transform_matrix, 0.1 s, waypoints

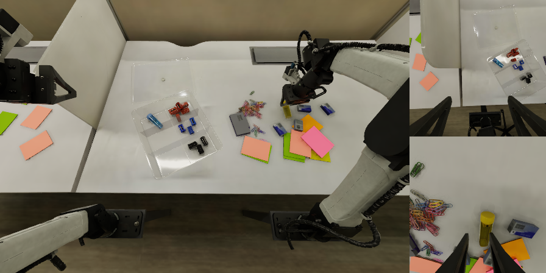R 436 -320 47, 14 3 -99, 14 -99 -1, 35. L 275 348 296, 46 -2 -89, -3 -100 1, 94. Camera 57 5 554, 41 1 -91, 1 -100 -1
right matrix: 0.981 0.139 0.137 0.436 0.136 -0.990 0.030 -0.320 0.140 -0.011 -0.990 0.047; gripper: 0.035
left matrix: 0.888 -0.025 0.459 0.275 -0.018 -1.000 -0.021 0.348 0.459 0.010 -0.888 0.296; gripper: 0.094

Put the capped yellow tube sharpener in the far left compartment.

right matrix: 0.980 0.130 0.151 0.440 0.130 -0.991 0.007 -0.329 0.151 0.013 -0.988 0.054; gripper: 0.036
left matrix: 0.888 -0.028 0.459 0.275 -0.021 -1.000 -0.021 0.348 0.460 0.009 -0.888 0.296
